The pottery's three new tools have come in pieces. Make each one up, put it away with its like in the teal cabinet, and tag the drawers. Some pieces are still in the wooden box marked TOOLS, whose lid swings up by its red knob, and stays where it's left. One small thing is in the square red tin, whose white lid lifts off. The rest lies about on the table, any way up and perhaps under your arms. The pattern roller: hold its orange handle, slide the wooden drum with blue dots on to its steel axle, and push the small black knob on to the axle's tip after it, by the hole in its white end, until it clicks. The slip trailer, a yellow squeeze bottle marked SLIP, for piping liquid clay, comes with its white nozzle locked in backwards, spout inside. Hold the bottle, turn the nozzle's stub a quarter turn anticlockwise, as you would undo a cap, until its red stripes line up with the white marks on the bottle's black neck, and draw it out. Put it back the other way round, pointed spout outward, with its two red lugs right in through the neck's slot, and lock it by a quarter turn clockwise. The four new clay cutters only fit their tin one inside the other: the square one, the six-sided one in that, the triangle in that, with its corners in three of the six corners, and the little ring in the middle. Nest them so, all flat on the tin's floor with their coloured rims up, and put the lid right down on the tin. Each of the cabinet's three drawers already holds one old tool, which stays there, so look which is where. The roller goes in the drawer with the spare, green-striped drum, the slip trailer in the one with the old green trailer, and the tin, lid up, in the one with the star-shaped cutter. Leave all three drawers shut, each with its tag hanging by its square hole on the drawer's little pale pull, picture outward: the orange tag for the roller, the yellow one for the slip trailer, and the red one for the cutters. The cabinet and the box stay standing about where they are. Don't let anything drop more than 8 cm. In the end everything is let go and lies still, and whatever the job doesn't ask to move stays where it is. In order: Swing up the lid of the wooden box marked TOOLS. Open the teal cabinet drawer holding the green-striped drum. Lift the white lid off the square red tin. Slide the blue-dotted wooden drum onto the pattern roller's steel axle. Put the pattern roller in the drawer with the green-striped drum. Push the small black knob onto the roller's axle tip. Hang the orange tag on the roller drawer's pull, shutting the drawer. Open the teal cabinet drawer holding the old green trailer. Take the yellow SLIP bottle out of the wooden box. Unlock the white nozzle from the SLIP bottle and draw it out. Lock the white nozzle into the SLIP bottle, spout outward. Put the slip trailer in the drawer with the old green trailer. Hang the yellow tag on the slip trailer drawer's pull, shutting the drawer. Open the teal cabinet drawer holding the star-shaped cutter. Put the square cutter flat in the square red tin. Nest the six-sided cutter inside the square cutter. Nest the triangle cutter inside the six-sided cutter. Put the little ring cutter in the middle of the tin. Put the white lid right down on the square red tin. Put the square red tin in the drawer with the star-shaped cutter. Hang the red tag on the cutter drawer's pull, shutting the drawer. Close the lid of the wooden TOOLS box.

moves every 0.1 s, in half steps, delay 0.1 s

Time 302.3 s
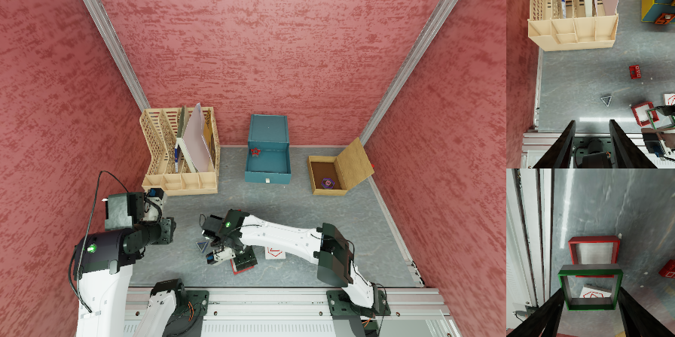C551 R497685299509600498468505595068 L437644310500586551600499500048

R495508492
R496506492
R496506492
R496506492
R498506493
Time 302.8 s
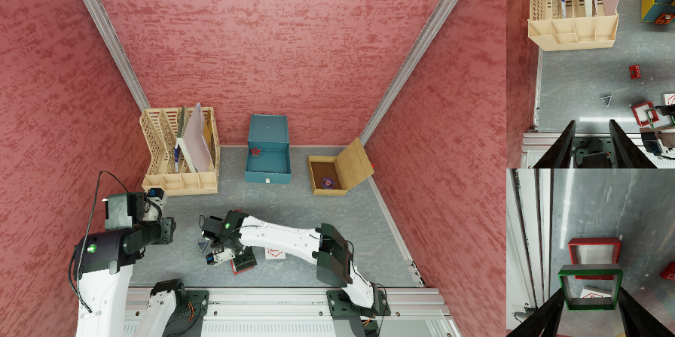C551 R496686299509600498468505595068 L437644310500586551600499500048

R497504497
R500500500
hold
hold
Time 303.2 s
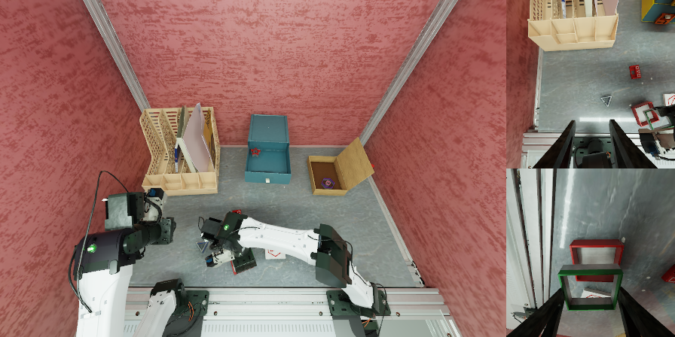C551 R496686298509600498467505594068 L437644310500586551600499500048

hold
R496502499
R493506495
R489508494498498499490
R486510493
R484506496
R485502501
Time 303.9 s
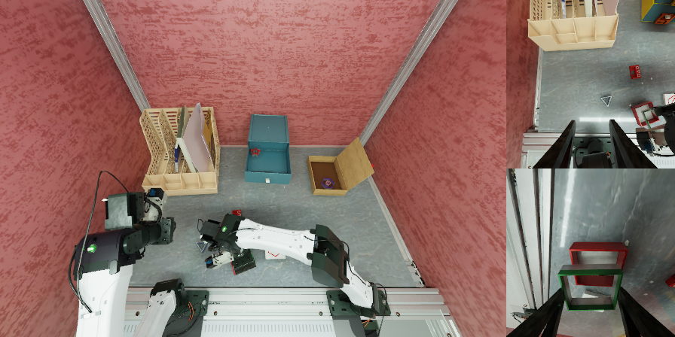C551 R496689298511599497466507594068 L437644310500586551600499500048

R486500503
R487500506
R489500507
R490498505
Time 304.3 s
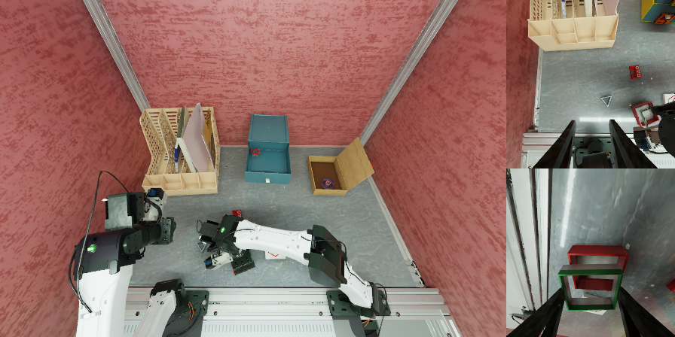C551 R495690298511599497466507594068 L437644310500586551600499500048

R490494505
R492494505
R492492504
R492494504
R494494504
R495496502
